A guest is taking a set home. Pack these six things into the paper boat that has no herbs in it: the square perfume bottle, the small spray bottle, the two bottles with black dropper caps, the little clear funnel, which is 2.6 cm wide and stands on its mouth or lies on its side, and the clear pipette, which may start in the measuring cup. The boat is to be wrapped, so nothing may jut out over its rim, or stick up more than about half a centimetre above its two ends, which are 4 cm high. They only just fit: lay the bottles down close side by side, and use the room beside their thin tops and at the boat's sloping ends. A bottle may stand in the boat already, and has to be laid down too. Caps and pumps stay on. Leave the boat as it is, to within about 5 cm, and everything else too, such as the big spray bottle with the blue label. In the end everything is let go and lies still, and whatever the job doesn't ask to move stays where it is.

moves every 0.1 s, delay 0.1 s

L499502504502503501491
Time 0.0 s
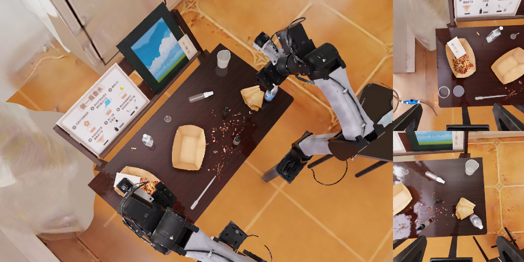C574 R554730368465588533568499573092 L464731264465588532567500575092

L498504509504506502491
L495507517507510503486
L495506526511515506490
L493509534515519508485
L492511540518522510490
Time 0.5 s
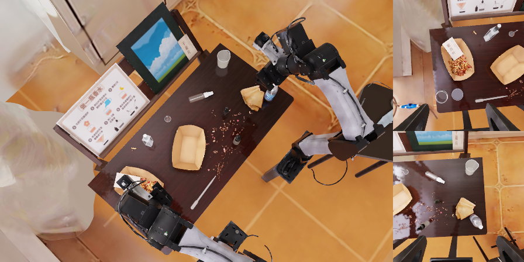C574 R554730368465588533568499573092 L462738268468588536572497570072

L493502532516517510495
L492500535517518511490
L491501537518519512491
L493503534516517510495
L493506535516517510500
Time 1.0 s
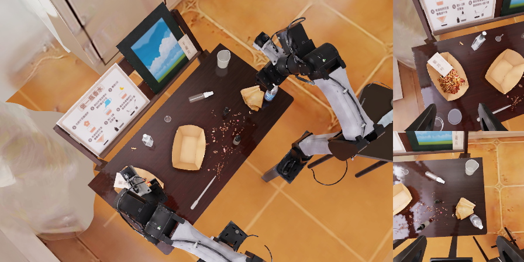C574 R554730368465588533568499573092 L460748278473581552583492555055

L491507538517518510500
L492510537516518509500
L492513540516519509500
L491515542517520509500
L492514540516519509500
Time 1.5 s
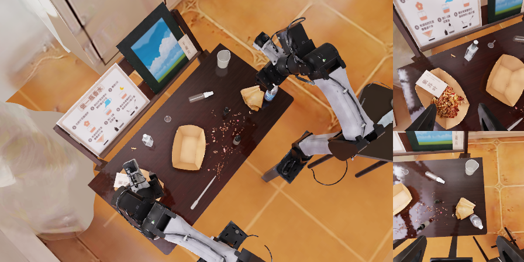C574 R554730368465588533568499573092 L457757287477571566591491540055

L492515540517520509500
L493514541518520510500
L495512538517519509500
L497511536516519509500
L497507534516519510500
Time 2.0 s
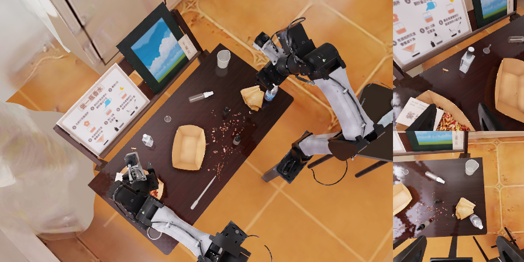C574 R554730368465588533568499573092 L453769298487561578597492523055

L498506531516518509500
L501503525514516507500
L503501522513515506500
L504498519512514506500
L505500517510513505500
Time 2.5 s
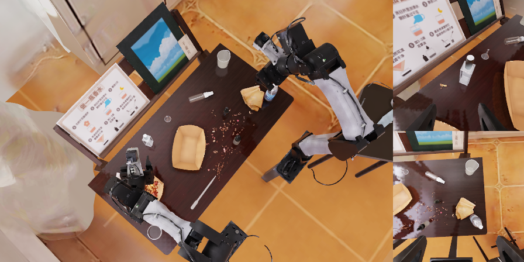C574 R554730368465588533568499573092 L451775306495551586600496508055

L506500515509512504500
L506500514509511504500
L506497512508510503500
L507498511508510503500
L507499511507511502500
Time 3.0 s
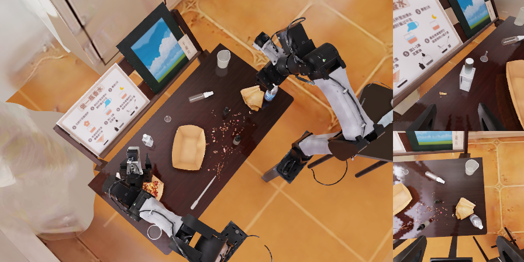C574 R554730368465588533568499573092 L450777309499546589600500501055

L507500511507511502500
L506498510506509502500
L505493509506507502500
L504490509506506503500
L504491508506506502500
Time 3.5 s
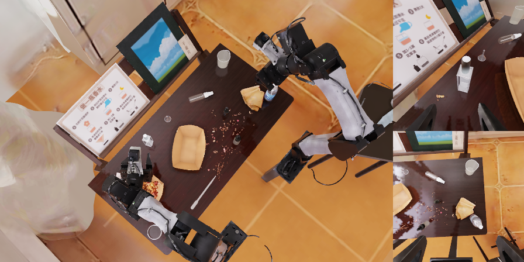C574 R554730368465588533568499573092 L451780310503544590600500496055

L505492507505506501500
L505493507505506501500
L505493506504506501500
L505494506504505500500
L505494506504505500500
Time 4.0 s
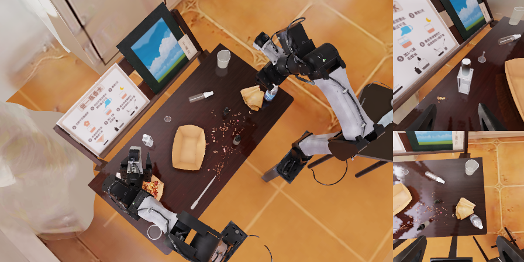C574 R554730368465588533568499573092 L451779310503543590600502496055

L505494506504505500500
L505494506504505500500
L505494506504505500500
L505494506504505500500
L505494506504505500500
L504494506503504500500
L502495505503503501500
L500495504502502501500
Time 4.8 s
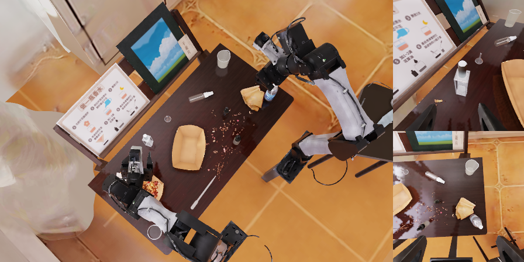C574 R554730368465588533568499573092 L452779311506541591600501493055

L499495502
L498496502
L498496502
L498496502
L498497502
L498497502
L498497502
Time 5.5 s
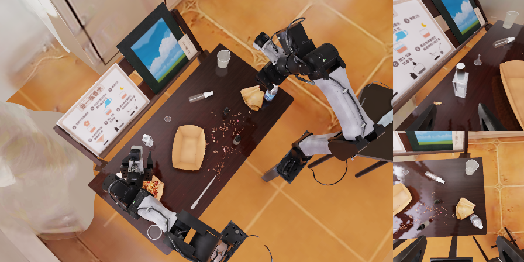C574 R554730368465588533568499573092 L453778312507540591600501492055

L498498501
L499498501
L499498501
L499498501
L500502508500502500500
L500506514500504500500
L502511522499506500500
L504513523499506500500
L505512521499505499500
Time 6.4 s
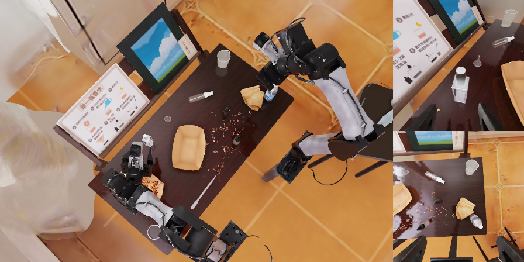C574 R554730368465588533568499573092 L453781316511541591599500487055

L503508515499504500500
L500505512
L499504510500502500500
L500505510
L501505509500502500500
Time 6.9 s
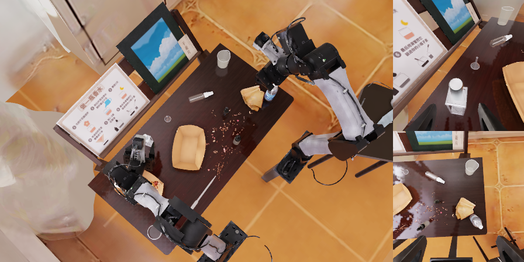C574 R554730368465588533568499573092 L455784322517541589598499482055

L501504508
L500503508500502500500
L499502507
L500502506
L501502505
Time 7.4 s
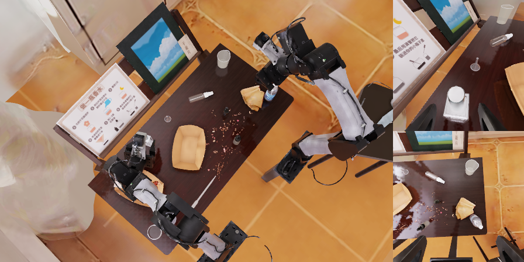C574 R554730368465588533568499573092 L455786325519542589598499480055

L501501504
L499501503
L498500502
L498500501
L498500501
L498500501
L498500501
L498500501
L498500501
L498500501
hold
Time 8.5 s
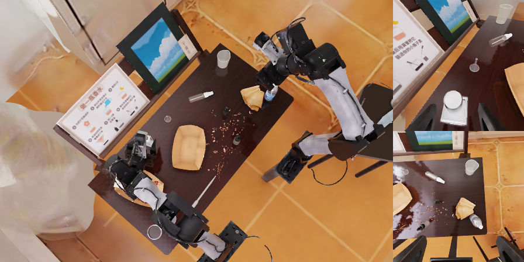C574 R554730368465588533568499573092 L456787326520541589598499479055

hold
hold
hold
L500500500499500499460
L500500500499500499460
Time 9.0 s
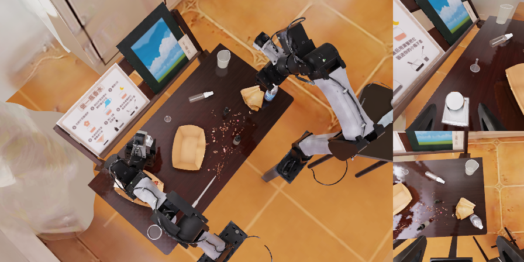C574 R554730368465588533568499573092 L455787326520541589598500479045

L500501500499500499465
L501502498499500499473
L501502498499500499473
L501501498499500499473
L501501498
L502501498
L501501498
L501501498
L501501498
L501501498
L501501498
L501501498
L501501498
L501501498
L501501498
L501501499
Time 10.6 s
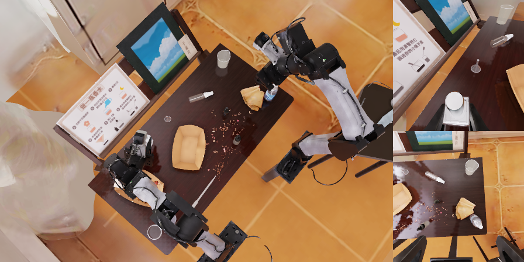C574 R554730368465588533568499573092 L455786327520541589598500479028

L501501499
L501501499
L501501499
L501501499
L501501499
L501501499
L501501499
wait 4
L501490499501500502490
L501480499503500504490
L501470499501500506490
L501460499499499508490
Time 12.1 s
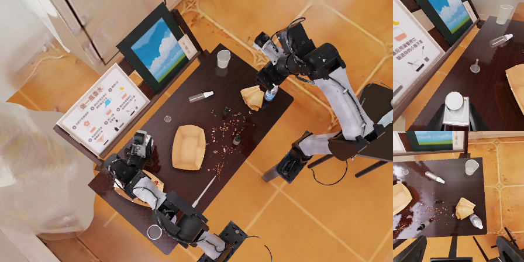C574 R554730368465588533568499573092 L456786326520542588598498479028

L502457501493499511490
L503457503487498513490
L510463503482498513490
L517473498478498511490
L522481493475497510490
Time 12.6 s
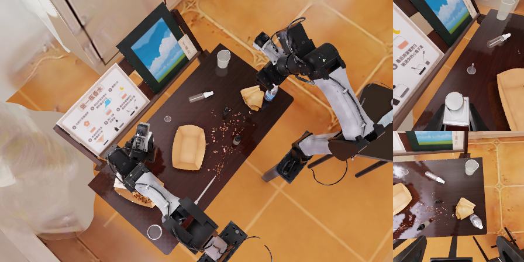C574 R554730368465588533568499573092 L459777327517556581598501479028

L523483491474496509490
L525483489474495510490
L526481489475495510490
L526482488475494510490
L526482488475493510490
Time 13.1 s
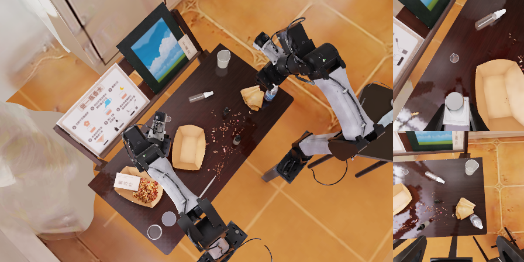C574 R554730368465588533568499573092 L471775326513581557598499478028

L524486487475493510490
L523491487475492510490
L521501486474492509490
L519512486472491509490
L516521486470491508490
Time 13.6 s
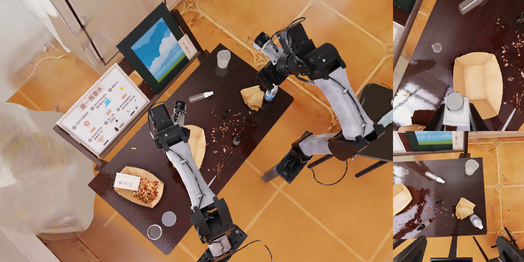C574 R554730368465588533568499573092 L485770325504595532598502480028

L513522486472492508490
L506516488479493508490
L501513488483494508490
L498510490486495507490
L497510494488496507490
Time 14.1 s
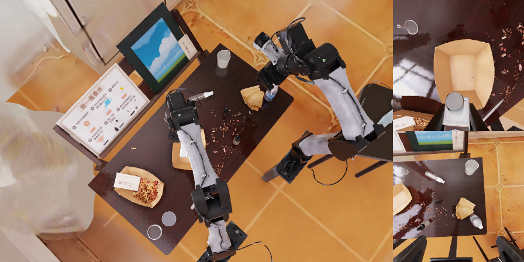C574 R554730368465588533568499573092 L491778322500600504599501484028

L498510495489497506490
L498507495491498506490
L498506495493498506490
L497506495493498506490
L497508496492498505490
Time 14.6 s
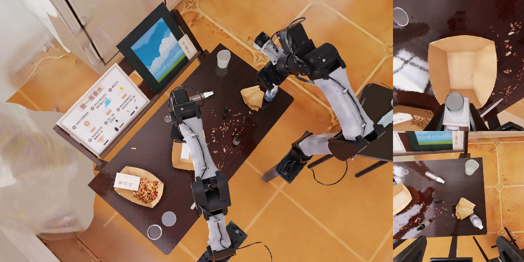C574 R554730368465588533568499573092 L492781321497600495599502487028

L497510497492499505490
L497507497494499505490
L497503496495500505490
L496500496496500505490
L496500496497500504490
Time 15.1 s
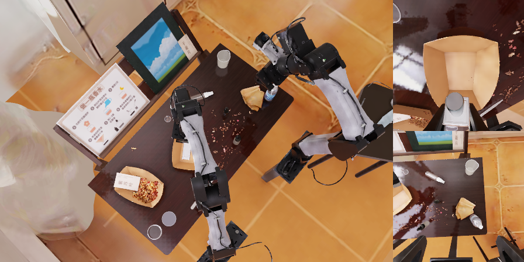C574 R554730368465588533568499573092 L493784321497599490599502488028

L496501497497500504490
L496501497497500504490
L496501497497500504490
L496501497497500504490
L496501497497500504490
L496501497497500504490
L497501498498500503490
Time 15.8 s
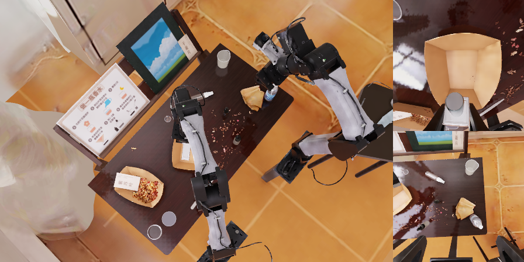C574 R554730368465588533568499573092 L492784321495599489599504488028

L498500499
hold
hold
hold
L500506501498500500490
L500512501497500499490
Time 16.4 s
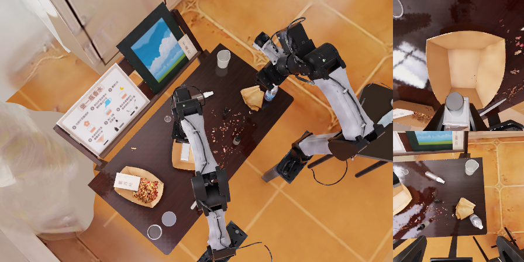C574 R554730368465588533568499573092 L492784321493599487599505488028

L500520501495500498490
L500523500495500498490
L500521501495500499490
L500517502497500499490
L499510503
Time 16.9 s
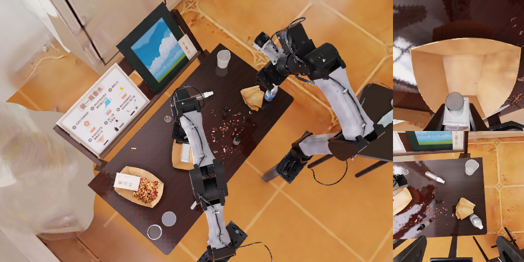C574 R554730368465588533568499573092 L492792320495598480599503487028

L499508503499500500490
L499507503
L499509502499500499490
L500509501
L500509501
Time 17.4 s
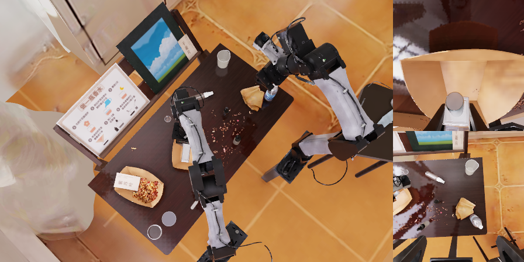C574 R554730368465588533568499573092 L492795320496597477599502487028

L500509502499500499490
L499508502
L499508502
L500505501
L500502502
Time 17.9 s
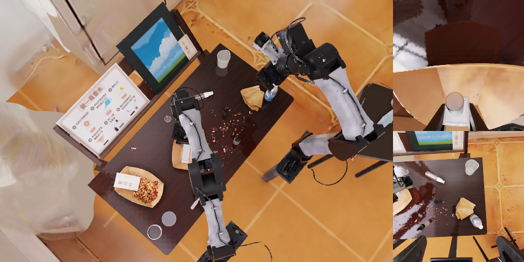C574 R554730368465588533568499573092 L492797320496597475599501487028

L500502502
L500502502
L499502502
L499502502
L500502502
L500502502
L499502502
L499502502
L500502502
L500502502
L500502502
L500502502
L500502502
L500502502
L499502502
L499502502
L499502501
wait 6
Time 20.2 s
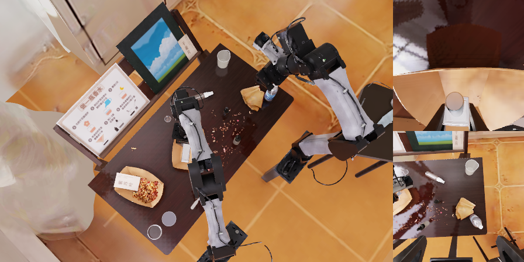C574 R554730368465588533568499573092 L492798321496597476599501487028

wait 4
L501500499499500500518
L501501499499500500518
L501500499499500500516
hold
hold
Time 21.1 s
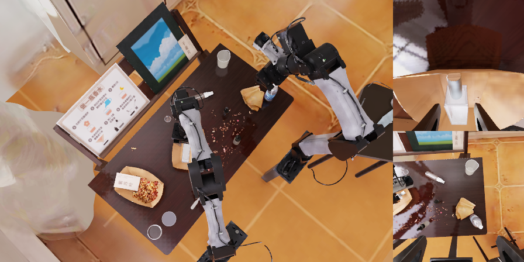C574 R554730368465588533568499573092 L492798321496597476599501487044

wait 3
L500489499502500501500
L500478500505500501500
L501470500510499501500
L503462500516499500500
L512458501524499499500
L520457506530498498500
L530462510534498497500
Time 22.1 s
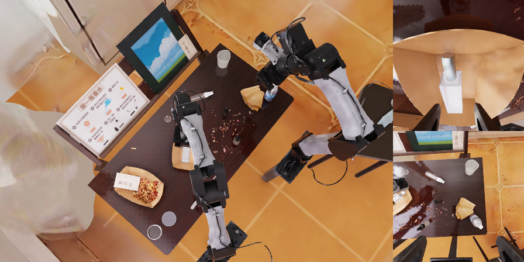C574 R554730368465588533568499573092 L494793317496599483599502488045

L537467514535497496500
L531475518528498497500
L533476520528498497500
L535476519529497496500
L533477513527497496500
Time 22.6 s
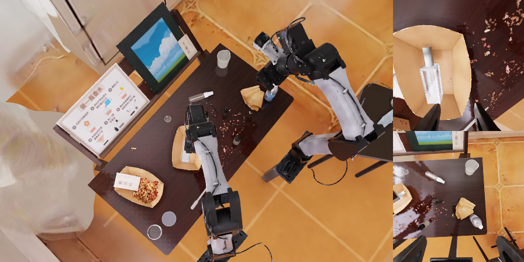C574 R554730368465588533568499573092 L505786316499600509600502490045

L538471514529498496500
L539469517531497496500
L536473515528497496500
L538473516530497495505
L537473517531496494505
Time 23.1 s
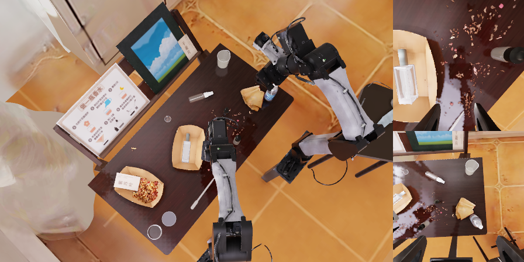C574 R554730368465588533568499573092 L520783313501596530600502491046

L532474516529496495500
L528472518529496495500
L522472520529495496500
L519473518527495496500
L517473518526495496500
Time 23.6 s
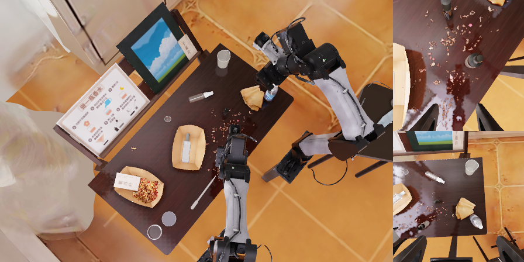C574 R554730368465588533568499573092 L532782312505588548600499492049

L510472520522496497500
L508473519522496497500
L508473518522497497500
L510475515523497496500
L511473515523497496500
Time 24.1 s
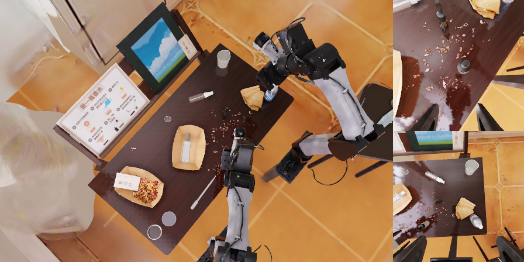C574 R554730368465588533568499573092 L536782313504581558600499494049

L509471516521497496500
L508471517522497496500
L507472517523497496500
L506473515521498496500
L505471515518498496500
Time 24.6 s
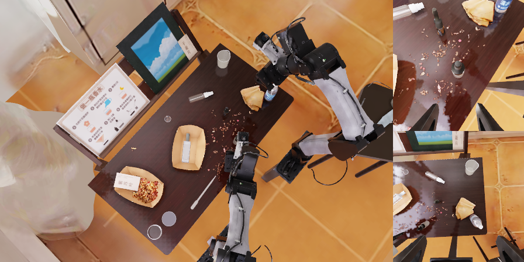C574 R554730368465588533568499573092 L539783313504576565600499495049

L503468517517498496500
L503469515516498496500
L503471513515499496500
L503472512514499497500
L503472512514499497500
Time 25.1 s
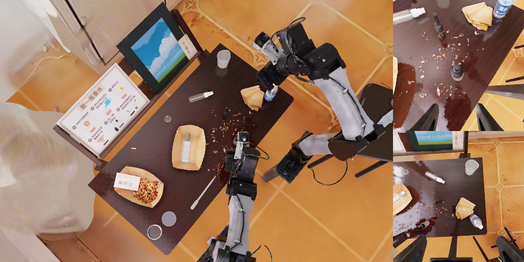C574 R554730368465588533568499573092 L539782314504573568600499495049

L503473511514499497500
L503473511514499497500
L503473511514499497500
L503473511513499497500
L503473511513499497500
L503476511512499497500
L503480510511499497500
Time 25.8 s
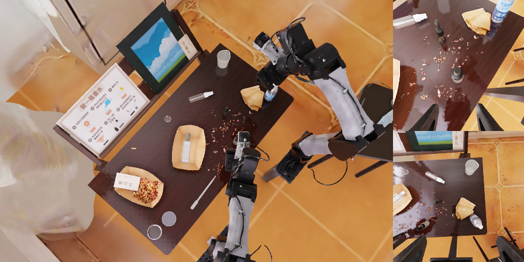C574 R554730368465588533568499573092 L539780315504571570600498496049

L503481510510499497500
L502481509510499497500
L502481509510499498500
L502481509510499498500
L502481509510500498500
L503481509509500497500
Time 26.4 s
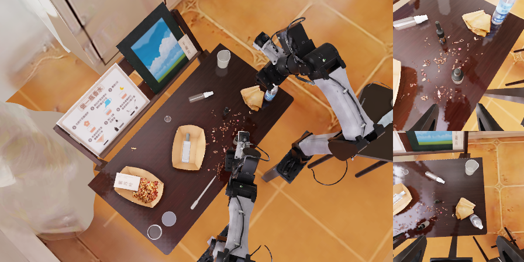C574 R554730368465588533568499573092 L539780315504571571600498496049

L503481509509500497500
L503482509509500497500
L503481509509500497500
L503481509509500497500
L503482509509500497500
L502491511504499499500
L501500514499499500500
L501507523496498500500
L501508529496498500500
L502504529498498500500
L500499524
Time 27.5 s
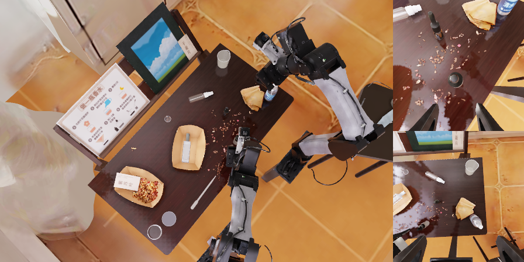C574 R554730368465588533568499573092 L540786319502576565600500496049

L499498521501498499500
L498498519
L498497520502498499500
L498496518502498499500
L499495518503498499500
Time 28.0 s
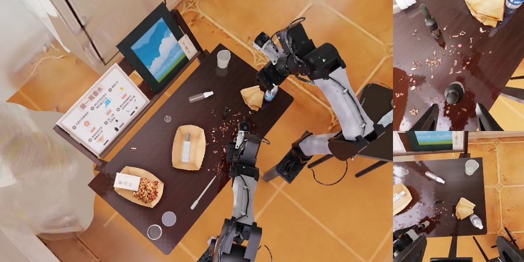C574 R554730368465588533568499573092 L540790323501580561600501497049

L499496517503498499500
L498496516502498499500
L498495516503498499500
L497493516503498499500
L497492513504498498500
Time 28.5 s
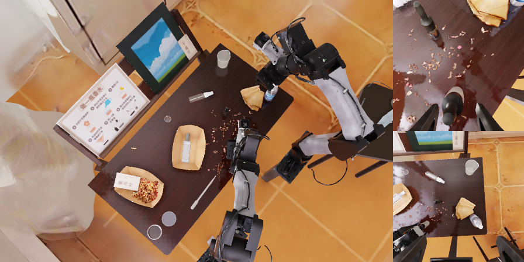C574 R554730368465588533568499573092 L540792325500581559600502497049

L497492512504498498500
L498491511504499498500
L498491511504499498500
L498491511504499498500
L499491511504499498500
L499491511504499498500
L500491511504499498500
L500491511504499498500
L500491511504499498500
L499491511504499498500
L500491511504499498500
L500492510504499498500
L500493509504499499500
